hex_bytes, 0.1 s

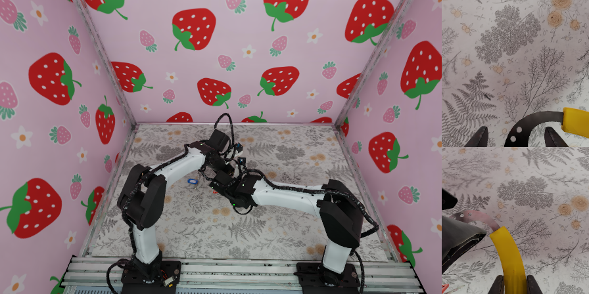R 64 755 436, 10 72 69, 99 -1 -13, 19. L 17 766 507, 39 88 27, 58 -1 -81, 48. Camera 880, -1 77 64, 100 1 0

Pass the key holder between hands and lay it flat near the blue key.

800800800800800800FFF8008008008008008007BD
